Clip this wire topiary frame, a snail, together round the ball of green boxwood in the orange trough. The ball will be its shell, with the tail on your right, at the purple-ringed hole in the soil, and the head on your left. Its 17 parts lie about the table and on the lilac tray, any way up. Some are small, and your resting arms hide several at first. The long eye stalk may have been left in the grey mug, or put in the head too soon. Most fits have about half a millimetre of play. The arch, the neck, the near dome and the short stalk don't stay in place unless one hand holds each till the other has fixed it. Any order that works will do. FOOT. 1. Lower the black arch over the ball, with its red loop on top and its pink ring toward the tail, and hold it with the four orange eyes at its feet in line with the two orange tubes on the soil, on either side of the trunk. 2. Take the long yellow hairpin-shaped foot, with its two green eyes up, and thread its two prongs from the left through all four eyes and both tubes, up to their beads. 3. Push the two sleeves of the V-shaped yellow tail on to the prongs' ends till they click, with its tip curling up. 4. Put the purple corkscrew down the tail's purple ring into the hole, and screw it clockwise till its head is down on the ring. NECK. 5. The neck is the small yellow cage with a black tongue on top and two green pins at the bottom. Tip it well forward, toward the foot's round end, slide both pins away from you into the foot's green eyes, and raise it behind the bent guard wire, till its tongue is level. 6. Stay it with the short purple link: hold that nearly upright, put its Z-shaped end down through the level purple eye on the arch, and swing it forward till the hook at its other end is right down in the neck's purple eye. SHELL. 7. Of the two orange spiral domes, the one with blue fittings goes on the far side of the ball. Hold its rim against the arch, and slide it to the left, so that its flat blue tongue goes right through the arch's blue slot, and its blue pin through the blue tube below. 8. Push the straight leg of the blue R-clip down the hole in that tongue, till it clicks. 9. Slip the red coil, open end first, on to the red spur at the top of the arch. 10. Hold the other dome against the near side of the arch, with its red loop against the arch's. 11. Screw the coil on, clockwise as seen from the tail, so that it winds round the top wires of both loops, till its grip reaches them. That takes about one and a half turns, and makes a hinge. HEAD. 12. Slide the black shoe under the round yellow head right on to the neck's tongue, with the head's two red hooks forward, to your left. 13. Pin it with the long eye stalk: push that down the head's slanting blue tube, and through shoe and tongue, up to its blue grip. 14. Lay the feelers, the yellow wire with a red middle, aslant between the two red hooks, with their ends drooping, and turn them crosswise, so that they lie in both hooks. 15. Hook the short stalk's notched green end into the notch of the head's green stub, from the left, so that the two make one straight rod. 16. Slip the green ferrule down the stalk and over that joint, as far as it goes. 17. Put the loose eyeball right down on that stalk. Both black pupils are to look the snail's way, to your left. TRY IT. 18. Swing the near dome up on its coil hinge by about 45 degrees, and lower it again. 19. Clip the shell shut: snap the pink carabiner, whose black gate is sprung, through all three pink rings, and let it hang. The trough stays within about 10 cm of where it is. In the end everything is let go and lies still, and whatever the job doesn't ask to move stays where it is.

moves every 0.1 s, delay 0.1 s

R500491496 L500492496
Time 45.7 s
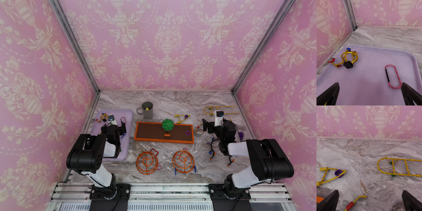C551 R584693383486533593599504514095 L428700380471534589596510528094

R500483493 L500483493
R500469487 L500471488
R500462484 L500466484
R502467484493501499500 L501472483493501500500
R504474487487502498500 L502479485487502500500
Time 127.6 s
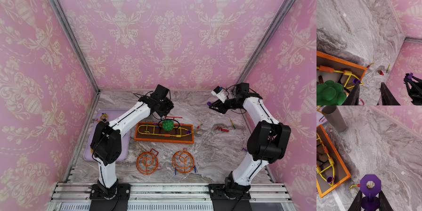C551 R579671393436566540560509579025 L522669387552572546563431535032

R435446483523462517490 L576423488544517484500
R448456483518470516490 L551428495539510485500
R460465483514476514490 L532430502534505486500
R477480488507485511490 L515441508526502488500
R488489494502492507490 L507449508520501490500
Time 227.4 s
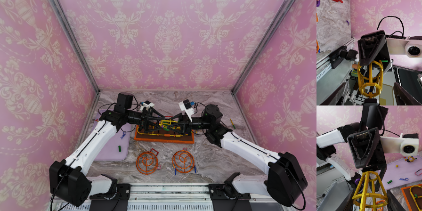C551 R511640341400502498499542591048 L506639341597520489521403512070

L517505502
L514508506
L511511508498496501500
L510510508498496502500
L509510508499496502500
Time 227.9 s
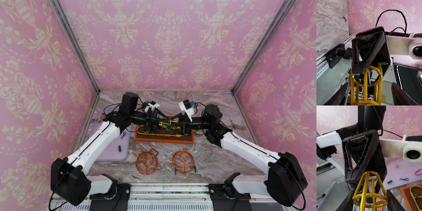C551 R511640341400502498499542591048 L511638340597518485520403511065

L509509508499496502500
L509509508499495501500
L508508507499495501500
L505508507499495501500
L502507507499495502500
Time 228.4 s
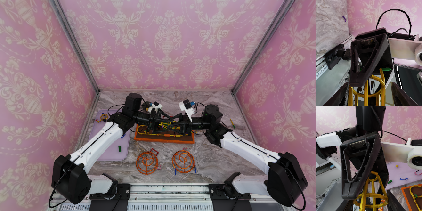C551 R511640341400502498499543590048 L515639340597518484520403511065

L501508507499496502500
L500508507499496502500
L500508506499496502500
L500507506499496502500
L500506505499497501500
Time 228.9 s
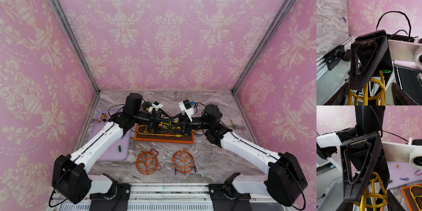C551 R511640341400502498499543590048 L515640340597519485520403511065

L500505503
L500503502
hold
hold
L500499500500500500460
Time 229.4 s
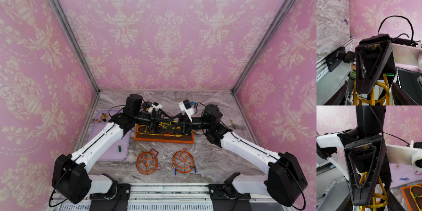C551 R511640341400502498499543590048 L515641341597519487521403513065

L500499500500500500460
L499500500500500500460
L499500500500500500460
L500500500500500500460
hold
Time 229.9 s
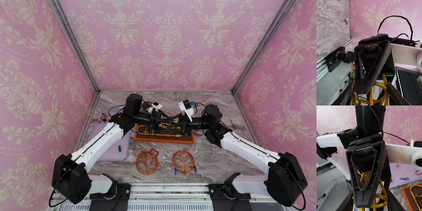C551 R511640341400502498499543590048 L515641341597519488521403512051

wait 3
R500500500501500500514
R500500500501500500507
R500500500501500500506
hold
hold
